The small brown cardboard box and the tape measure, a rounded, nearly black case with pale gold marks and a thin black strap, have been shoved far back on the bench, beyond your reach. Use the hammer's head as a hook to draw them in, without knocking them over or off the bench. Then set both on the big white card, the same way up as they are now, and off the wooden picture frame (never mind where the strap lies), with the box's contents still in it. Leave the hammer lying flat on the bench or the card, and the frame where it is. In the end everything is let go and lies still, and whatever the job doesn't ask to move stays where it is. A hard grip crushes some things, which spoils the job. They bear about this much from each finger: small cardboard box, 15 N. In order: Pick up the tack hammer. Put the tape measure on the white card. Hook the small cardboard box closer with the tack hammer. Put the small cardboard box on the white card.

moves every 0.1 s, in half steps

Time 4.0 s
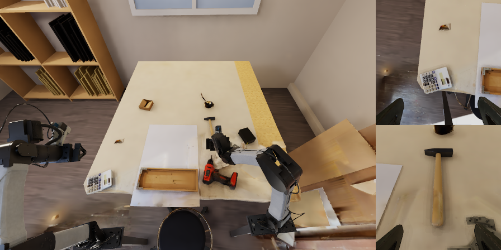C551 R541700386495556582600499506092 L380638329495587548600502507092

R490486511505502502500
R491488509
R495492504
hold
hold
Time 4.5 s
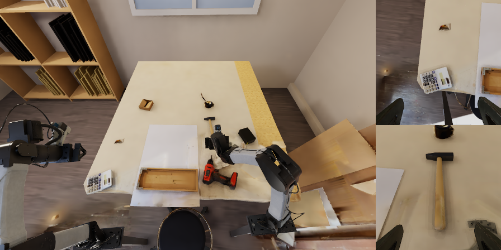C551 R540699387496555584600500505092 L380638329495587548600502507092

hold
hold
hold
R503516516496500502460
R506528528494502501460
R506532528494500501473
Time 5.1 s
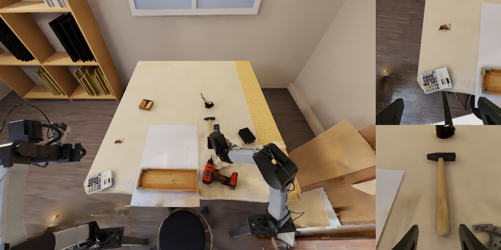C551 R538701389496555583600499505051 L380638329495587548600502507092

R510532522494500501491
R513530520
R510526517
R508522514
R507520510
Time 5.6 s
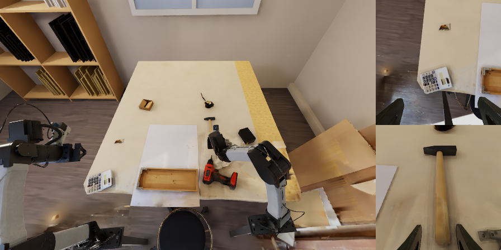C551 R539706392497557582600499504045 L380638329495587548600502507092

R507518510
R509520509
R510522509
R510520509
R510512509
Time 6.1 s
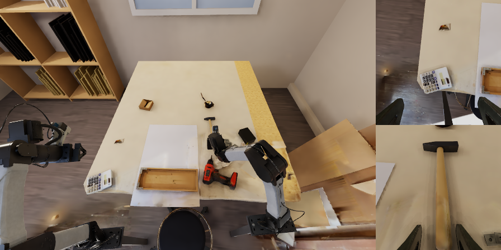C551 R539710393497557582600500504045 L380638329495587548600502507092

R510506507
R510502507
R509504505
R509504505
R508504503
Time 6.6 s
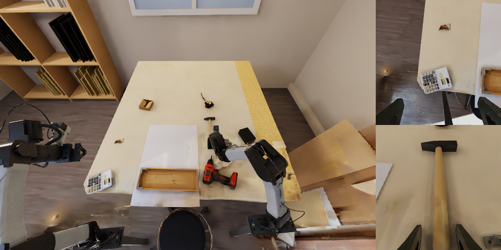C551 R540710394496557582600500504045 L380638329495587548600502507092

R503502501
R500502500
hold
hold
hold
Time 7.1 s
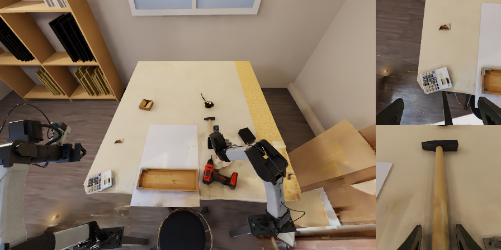C551 R540710394495557582600501505045 L380638329495587548600502507092

hold
R502502499499500498460
R502500499500500500460
R502500499500500500480
R502502499500500500482
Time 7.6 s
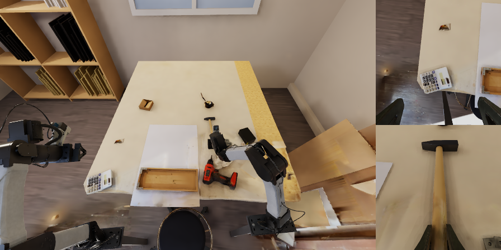C551 R540710394495557582600500505019 L380638329495587548600502507092

R502500499500500500482
R502500499500500500482
R499458503507500506490
R497416508516500511490
R506388532518498512490
R517360558521496513490
R528368582520494511490
R529380594519492509490
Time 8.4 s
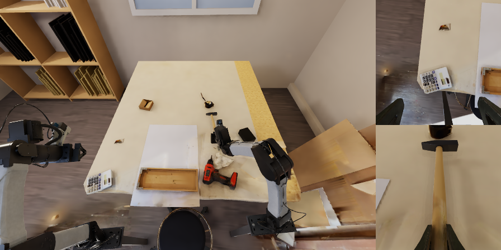C551 R545702402493556582600503506019 L380638329495587548600502507092

R525400592515488504490
R508424562512488503490
R507446560509488500490
R511468563502486499490
R521472576501486497490
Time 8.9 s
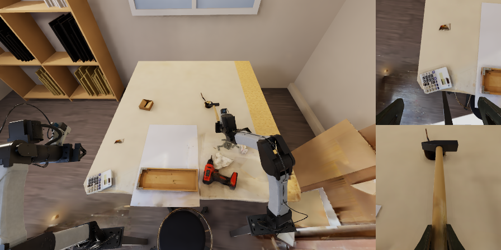C551 R551695415489556582599504511019 L380638329495587548600502507092

R516466561506490499490
R515456563508488499490
R512452567506486499490
R513452573506486499490
R515456563508488499490
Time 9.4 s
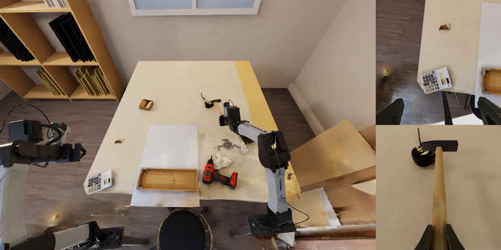C551 R558695428487559579599502515019 L380638329495587548600502507092

R510458552509490500490
R502458545509490500490
R498458540507490501490
R497458537507492501490
R497456532509492500490
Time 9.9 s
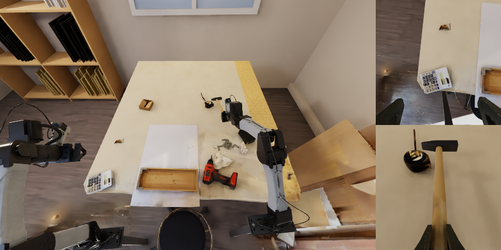C551 R562695434485561578598501519019 L380638329495587548600502507092

R498458529510494502490
R499458527510494502490
R499460527509494500490
R499460527509496500490
R496460521510496502490
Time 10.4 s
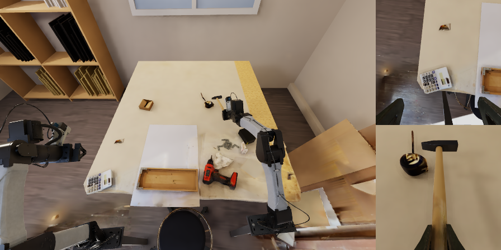C551 R563695438484561577598500521019 L380638329495587548600502507092

R494460516510496502490
R492460512508496503490
R490460513508496503490
R490460511510498502490
R492460512510498502490
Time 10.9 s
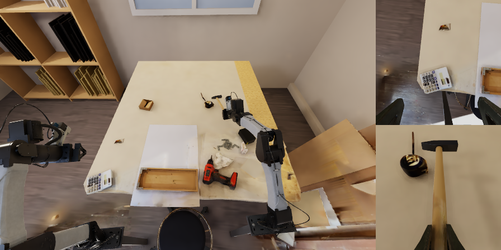C551 R563694439483561577598500521019 L380638329495587548600502507092

R493466510508498503490
R492468508508498503490
R495478504
R496486502
R498488501
R498488501
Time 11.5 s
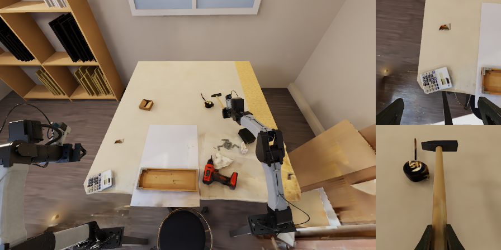C551 R563692440482559578597500522019 L380638329495587548600502507092

R498488501
R497490499
R497490499
R497490499
R499492498
R499492498
R499492498
R499492498
R499492498
R499494498
R499494498
R499494498
R499494498
R499494498
hold
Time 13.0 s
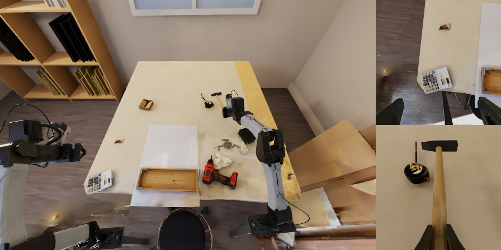C551 R563690440482558579597500522019 L380638329495587548600502507092

hold
R499506498
R500508500
R502508499
R485526515
R473542527497498499490
R476544530
R478578521
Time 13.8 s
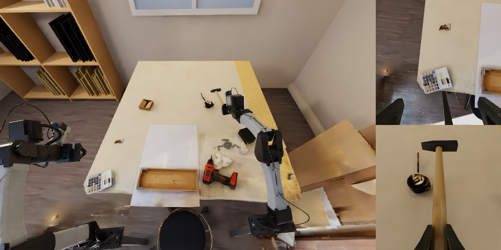C551 R561686444481554582597500523019 L380638329495587548600502507092

R483606512490500498490
R489614509488500499490
R492598508490502498490
R495588504490502498490
R495580502492502497490
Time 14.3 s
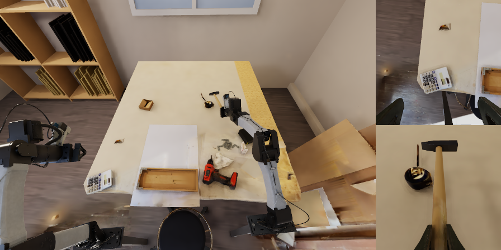C551 R559693445480555581597500523019 L380638329495587548600502507092

R496582502490502498490
R495590498490500498490
R497598497488500497490
R498602495486502498490
R497606493485502496490
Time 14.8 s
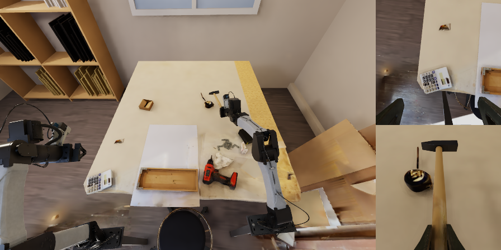C551 R559694446480553582597500523019 L380638329495587548600502507092

R497602493485502496490
R498594490486502498490
R498590490486500498490
R498588490486500498490
R498586490485502496490
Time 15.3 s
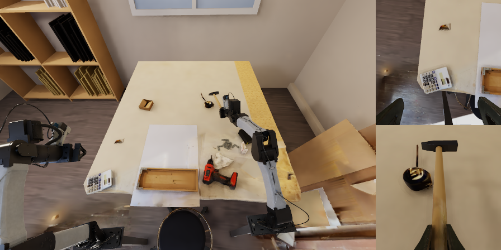C551 R559696446480553582597500524019 L380638329495587548600502507092

R498586490485502496490
R499578492488502497490
R499556492490500498490
R500524496
R501496502
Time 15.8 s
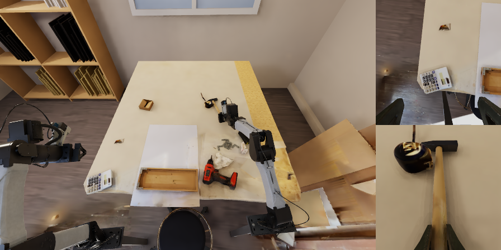C551 R559708444480559578597500524019 L380638329495587548600502507092

R502488504
R502488504
R502488504
R502488504
R502488504
R502488504
R502488504
R502488504
R502488504
R500488504
R502488504
R502488504
R501490502
R499490503
R501492502
R501492502
R500494500
R500496500
R493496499
R488498497
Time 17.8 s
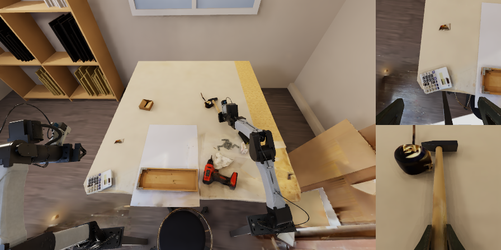C551 R559707445481559579597500524019 L380638329495587548600502507092

R482496480
R475496459498498501490
R468498433495498498490
R462490420493498499490
R462486414
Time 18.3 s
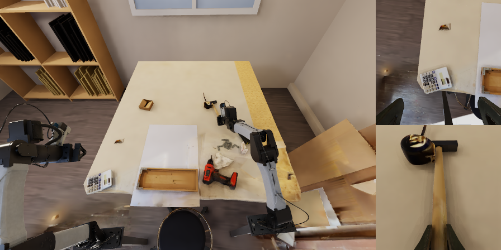C551 R555707436482561578597500523019 L380638329495587548600502507092

R460490410496498500490
R462494410
R465498411
R469504415496500500490
R475506424
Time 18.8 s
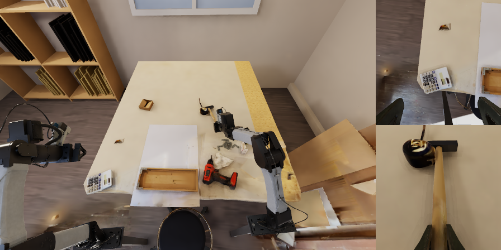C551 R547705420481561577597500524019 L380638329495587548600502507092

R480506435
R489506455
R491506460
R494508461
R493508459
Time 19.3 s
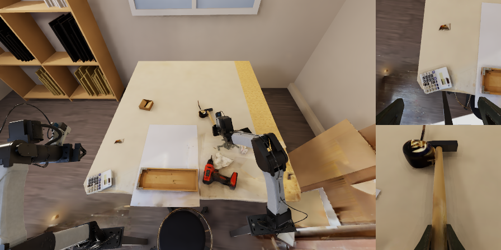C551 R545705413481561577597501523019 L380638329495587548600502507092

R492506462
R491508465
R491508465
R491508465
R493508464
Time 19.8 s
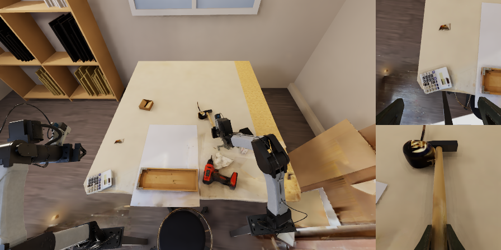C551 R543705410481561577597501523019 L380638329495587548600502507092

R496508471
R498508477
R498508481
R500508480
R500508480
R498508481
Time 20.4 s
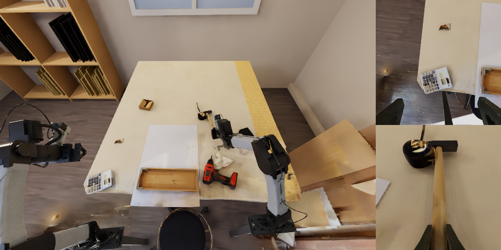C551 R543705408481562576597501523019 L380638329495587548600502507092

R498506486
R499506492
R500504496
hold
hold
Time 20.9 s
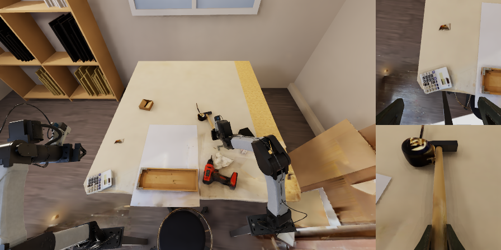C551 R543706406481562576597500524019 L380638329495587548600502507092

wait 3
R519488513500504500490
R540478526500510500490
R535436528508508503490
R527394532518508507490
R492364521526506510490
R459358507527506512490
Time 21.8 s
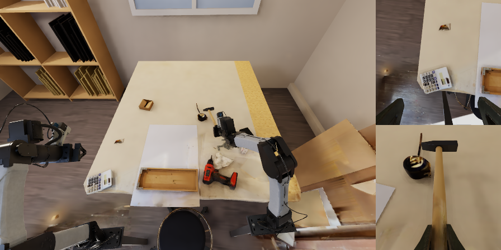C551 R545694407482557580598501521019 L380638329495587548600502507092

R438400495518510507490
R419444481509508505490
R420474479502510504490
R430486481499514503490
R435482487503518501490
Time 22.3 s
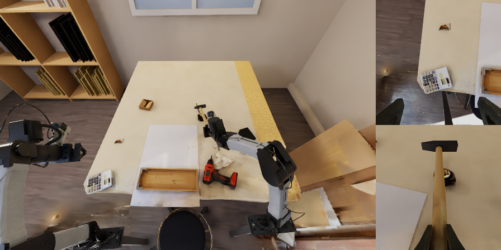C551 R527684400481554582598502521019 L380638329495587548600502507092

R434484490503520501490
R461500500503516501490
R459516501500516500490
R452528495497516497490
R441528491494518496490
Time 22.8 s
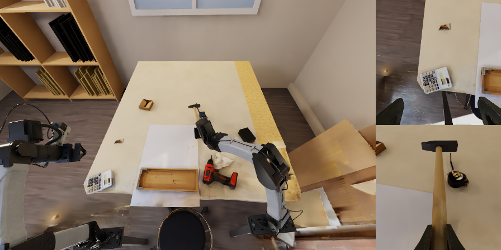C551 R515680395485554583599502517019 L380638329495587548600502507092

R451524493497514497490
R449520494499514498490
R447520495498516496490
R441522491498520496490
R456524495499516498490
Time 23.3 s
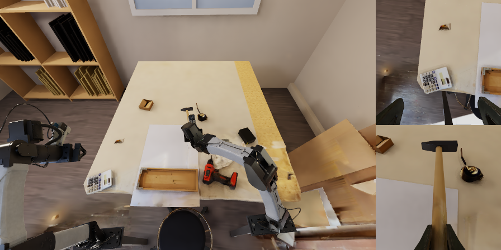C551 R501680389487555582599502514019 L380638329495587548600502507092

R453524493499516498490
R448524492498518496490
R439524490500520496490
R456526495503516497490
R455538492501514497490
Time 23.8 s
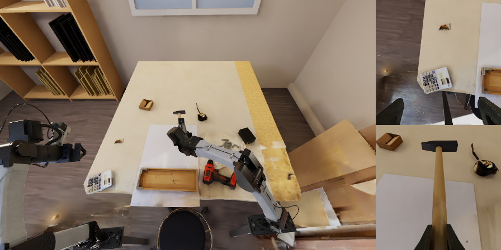C551 R488680383489557581599502512019 L380638329495587548600502507092

R455548492500516496490
R457554497502518495490
R461576496502516495490
R466590493501516493490
R481600502501514493490
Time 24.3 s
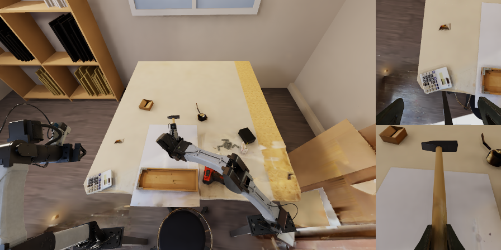C551 R477688379491558581600503508019 L380638329495587548600502507092

R494600507503514492490
R506578513503512492490
R514572511502512490490
R514572511504512489490
R516578511503510488490
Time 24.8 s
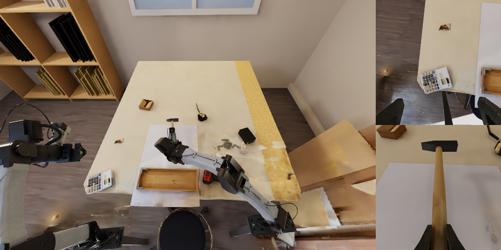C551 R474694379491557582600506506019 L380638329495587548600502507092

R518580507501510487490
R521582504500508485490
R521580504500508485490
R521580504499508483490
R521580504499508483490
